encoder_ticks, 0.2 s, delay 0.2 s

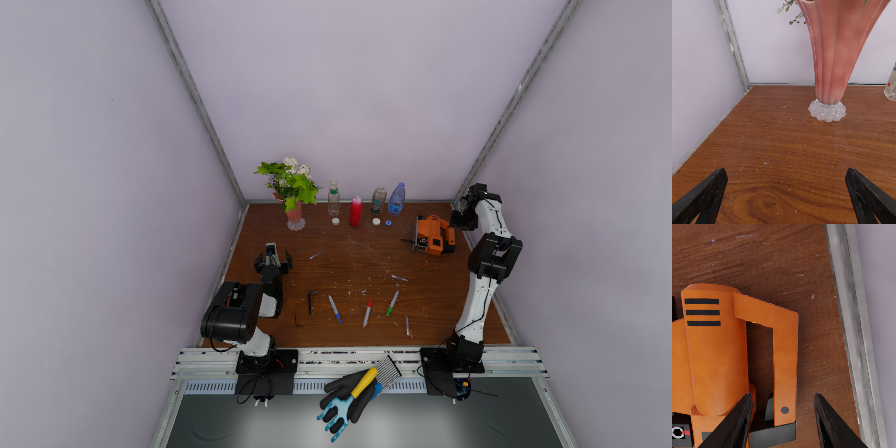R joints -16 139 131 -67 -2 -3, 509 -466 102, 26 -7 -96, -26 -97 -1, 49. L joints -4 90 11 68 -16 1, 360 328 119, 96 21 -18, 20 -98 -7, 91. Camera -116 87 895, 63 -1 -78, -1 -100 1
1866,3625,3538,1286,2029,2019,49,2000,3072,2174,2822,1861,2058,91

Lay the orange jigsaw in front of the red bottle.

1865,3626,3393,1442,2029,2019,46,2000,3072,2174,2822,1861,2058,91
